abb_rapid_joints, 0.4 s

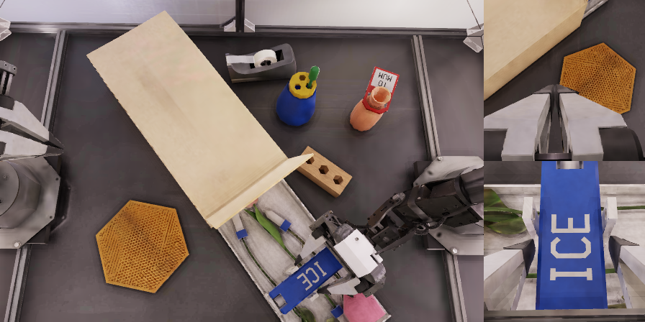R joints 12 0 63 -43 -30 22, -136 -145 66, -50 64 -59, 79 62 0, 57. L joints 0 -44 24 1 75 0, 1 225 342, 0 -57 -82, -100 0 0, 0. Camera -148 -5 773, 30 0 -95, 1 -100 1
T_ROB_R: MoveAbsJ [11.7,-0.5,63.2,-42.6,-30.1,22.0], vmax, fine, tool0;
T_ROB_R: g_MoveTo 57.4;
T_ROB_L: MoveAbsJ [0.0,-44.3,24.1,0.7,75.4,-0.3], vmax, fine, tool0;
T_ROB_L: g_MoveTo 0.0;

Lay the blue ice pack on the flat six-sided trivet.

T_ROB_R: MoveAbsJ [12.0,0.2,62.8,-41.6,-30.7,22.4], vmax, fine, tool0;
T_ROB_R: g_MoveTo 58.2;
